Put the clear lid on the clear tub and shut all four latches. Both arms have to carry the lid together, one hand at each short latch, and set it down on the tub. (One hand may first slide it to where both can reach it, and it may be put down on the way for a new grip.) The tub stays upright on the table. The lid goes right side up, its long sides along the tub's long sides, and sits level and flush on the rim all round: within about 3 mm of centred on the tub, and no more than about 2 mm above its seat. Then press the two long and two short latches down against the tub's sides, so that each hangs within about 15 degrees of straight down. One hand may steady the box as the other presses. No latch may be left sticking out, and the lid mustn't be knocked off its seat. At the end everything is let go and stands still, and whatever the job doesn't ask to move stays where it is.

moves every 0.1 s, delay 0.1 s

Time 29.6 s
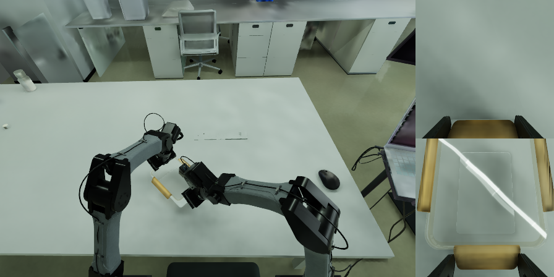C546 R479684355457580543570499571064 L439686395466588534570500571064

R500500499499500500524 L501502498499500500524
R496494503503500501513 L502502499499500500513
R493486509506501502500 L503500500
R494486509506501502500 L503500500
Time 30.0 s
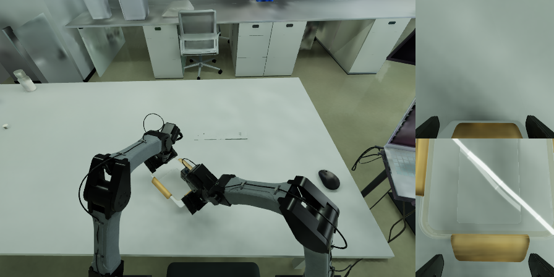C546 R481688352459583537570502572087 L438687394466588533570500571087

R494487508505501502500 L503500500
R495477507505501502500 L503490500
R495467506505501502500 L503479500
R497469504504500502495 L504470503502504498500
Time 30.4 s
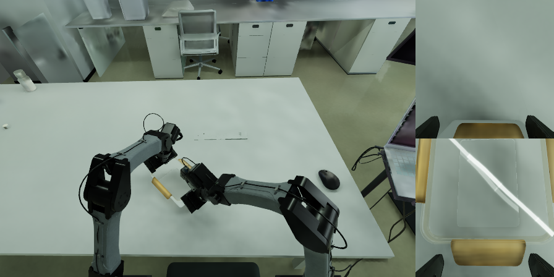C546 R480685354459582539570501571086 L438685392464589530570504571087

R500474502504500502495 L505464507506507496500
R501478501504500502492 L507467505508514495500
R501478500504500503492 L509466504510520493500
R501479500504500503492 L508468499510524493500
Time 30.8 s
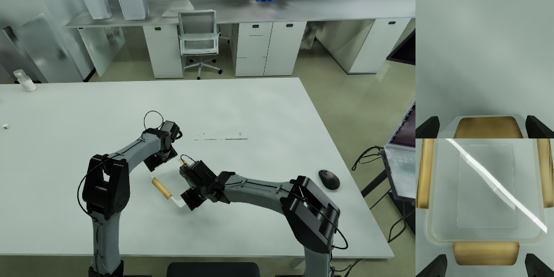C546 R480684354459582540570501571077 L440682394470588537576499565087

R502481499503500502492 L506474495509527494500
R503488498503500502492 L507480494508528495500
R503494498503501502492 L508482493507529495500
R504494498503501502492 L510481494507530495500
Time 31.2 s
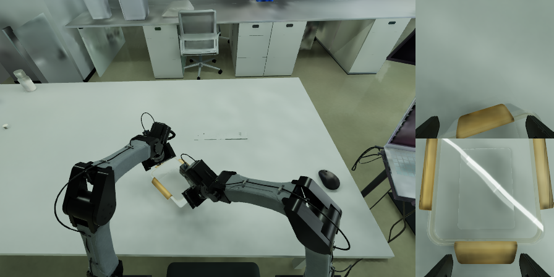C546 R480683354458581541571501571066 L440680393485586549589490545087

R505494497502501501492 L510480494508530494500
R504492497502500501492 L512479495509530494500
R503491497502500501492 L513479494509531494500
R504491497502500501492 L514479494510531494500
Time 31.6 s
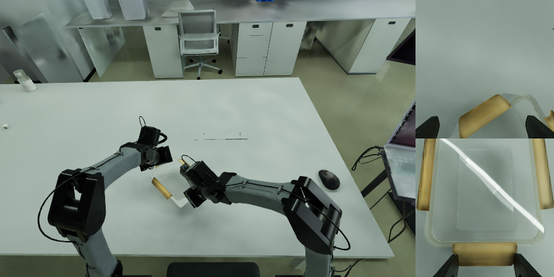C546 R480683354458581541571500571054 L441679392503584554596483521087

R504491497502500501492 L514479494511531493500
R502491498502500501492 L515479494511531493500
R501494499501500501492 L515478493511532493500
R500499499500500500492 L516478493512532493500
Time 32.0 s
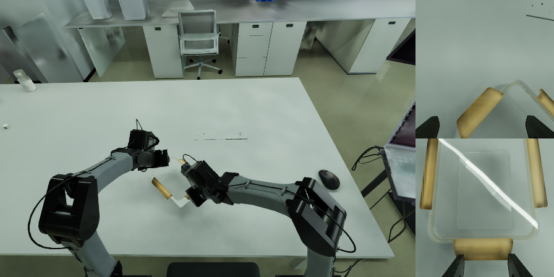C546 R481681354457580543571500570043 L442680390522580555597477495087

R500502498500500499492 L516476494513532492500
R500502498500500499492 L517476493514532492500
R500502499500500500492 L517476493514532492500
R500501499499500500492 L517479492514532492500
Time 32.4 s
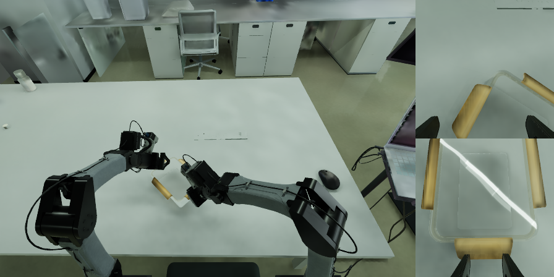C546 R481681354458580543571500570031 L444678389541575553591472469087

R500500500500500500492 L517482492514532492500
R499500500500500500492 L515488493511526493500
R500500500500500500492 L514493495509520495500
R500500500500500500492 L512493498508516495500
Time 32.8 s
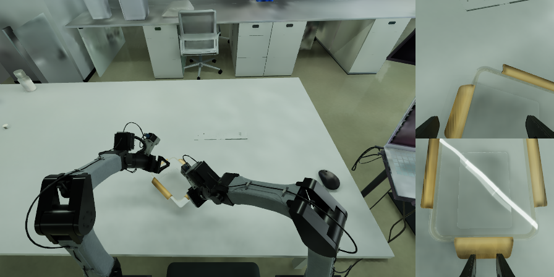C546 R481681354458580543571500570019 L446678387556569547580471447087

R500500500500500500492 L509494499508513496500
R500500500500500500493 L507494500507511496500
R500500500500500500494 L506491500506508496500
R500500500500500500495 L505489501506506496500
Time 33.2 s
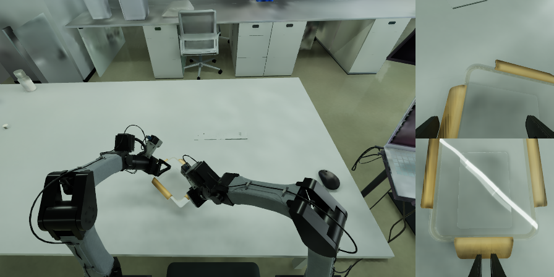C546 R481681354458580543571500570006 L448680386561567543575471440087

R500500500500500500495 L505488502506505496500
L504488502505504497500
L504489501504504497500
L504489501504504497500
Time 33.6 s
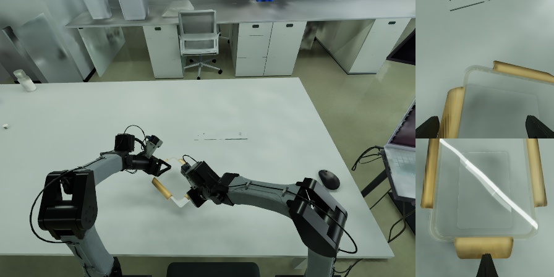C546 R481681354458580543571500570000 L448679386562566543574471439087

L503490501504503497500
L502491501503502498500
L501493501
L501494501
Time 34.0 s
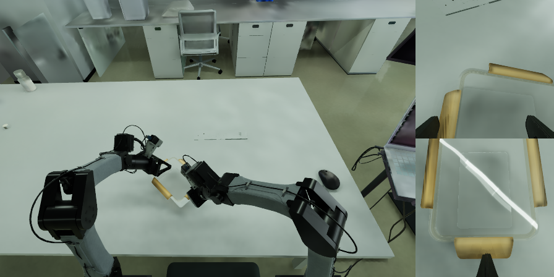C546 R481681354458580543571500570000 L449678386565563543571470436087

L500495502
L499495502
L499495502
L499495502
L500496502
L500496502
L500497501
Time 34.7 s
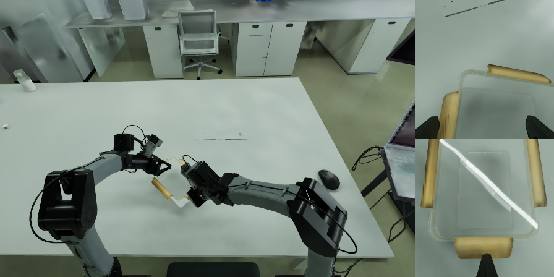C546 R481681354458580543571500570000 L449678386565563543571470436087

L500497501
L500498500
L500498500
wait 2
R499503499 L502503498
R498507498 L504507497
R498512498 L504511496
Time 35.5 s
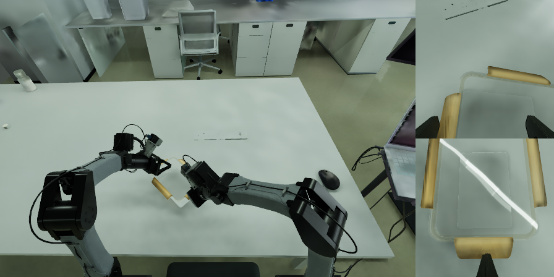C546 R481681354457579543571500571000 L449676388565562545571472435087

R499517498 L503516493
R500520499 L503522490496499500500
R499523501 L504525489495499500500
R497523503498500497500 L506525486494499500500
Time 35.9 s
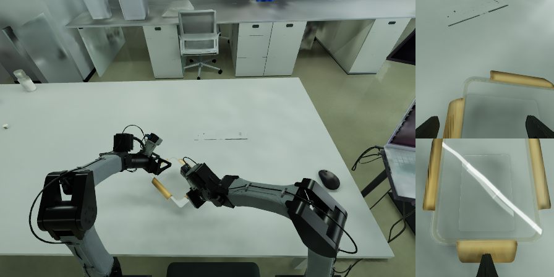C546 R480682354455577545571500571000 L449677388565560547571475434087

R496525504497500496500 L508524485494499500500
R497524503497500496500 L508522486494500500500
R497517504 L506517488494499500500
R496512504 L504514490495499500500
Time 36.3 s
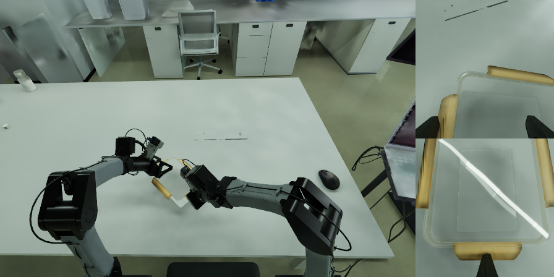C546 R480686354457579543571500571000 L450680387565561546571474435087

R496511504 L504514490495499500500
R496511504 L504514490495500500500
R496511504 L504514490496500500500
R497509503 L503512492496500500500
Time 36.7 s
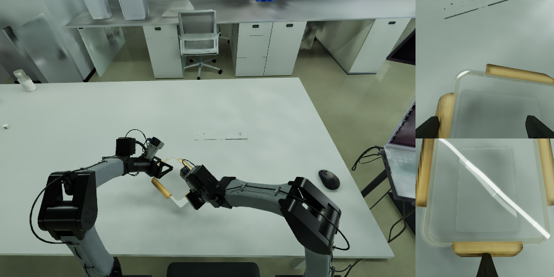C546 R480688354458580543571500571000 L450681386564561546571474435087

R500502501 L501510494496500500500
R501495499 L499506498496500500500
R503493497 L496503502
R505492495 L495501505
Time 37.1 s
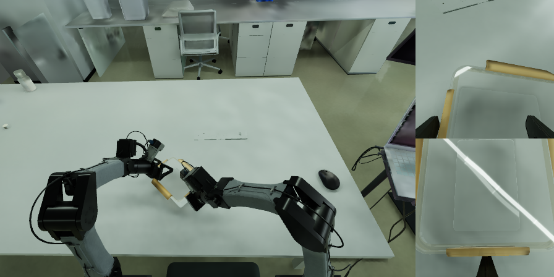C546 R480689354459581542571499571000 L450682385564563545572473436087

R506491494 L494499507
R506492494 L496499508
R506491495 L497499508
R506491495 L497499508
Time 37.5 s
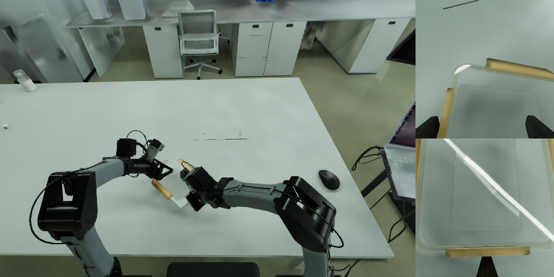C546 R480690354459581542571499571000 L450682384563564544572472437087

R506491495 L497499508
R506491495 L497499508
R505490495 L497499508
R503491496 L497499507
R502495497 L497499505
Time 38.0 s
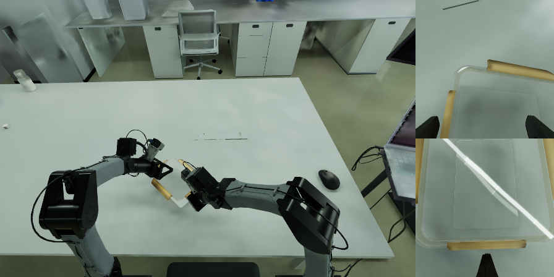C546 R481687353458580543571500571000 L450682386564564543572471437087

R502500498 L498499503
R501502498
hold
hold
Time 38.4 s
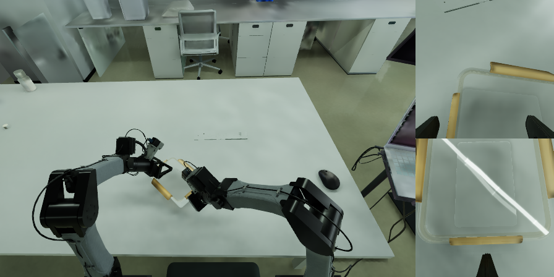C546 R481687353458580543571500571000 L449682386564563543571471436087

hold
R500490500 L500494500
R500479500 L500487500
R499468502 L499480500
R493457507503499504500 L499475501
